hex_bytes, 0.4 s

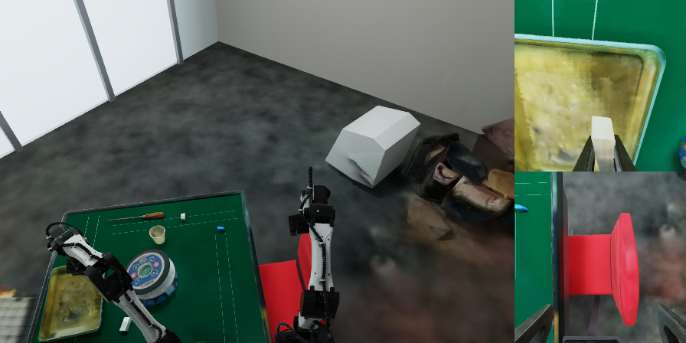R 174 1022 747, -7 88 46, 99 1 13, 94. L -661 1251 696, -9 99 6, 95 6 32, 16. Camera 1328, 0 71 71, 100 0 0

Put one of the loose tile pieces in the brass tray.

8008008008008008000007D180993E7D37C57FFDBD
